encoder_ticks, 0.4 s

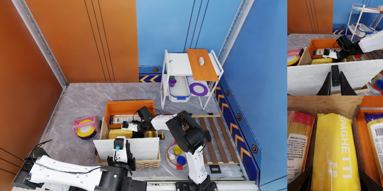R joints 37 117 65 -9 -36 -46, 295 35 23, -3 70 -71, 100 4 0, 83. L joints -98 89 76 -80 -71 -97, 121 24 269, 95 -10 -31, -9 -99 6, 17. Camera -140 -52 891, 65 0 -76, -1 -100 -1
2464,3381,2788,1947,1635,1521,83,932,3063,2917,1142,1236,948,17

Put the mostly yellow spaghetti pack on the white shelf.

2464,3386,2789,1934,1636,1521,78,932,3063,2917,1142,1236,948,11
